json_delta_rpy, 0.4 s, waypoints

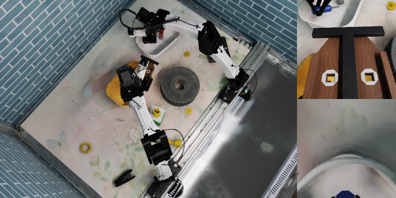R 522 -203 64, 25 17 -95, 63 -78 2, 17. L 388 -11 166, 19 -70 -69, -98 -22 -5, 84. Camera 72 344 1417, 17 -21 -96, -79 -62 0

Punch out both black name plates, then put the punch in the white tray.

{"right": {"position": {"x": -10.9, "y": 2.5, "z": -33.4}, "rotation": {"roll": -0.9, "pitch": 3.2, "yaw": 1.5}, "grip": 0.00}, "left": {"position": {"x": -1.2, "y": 0.0, "z": -3.1}, "rotation": {"roll": 0.1, "pitch": 0.7, "yaw": -0.2}, "grip": 0.46}}
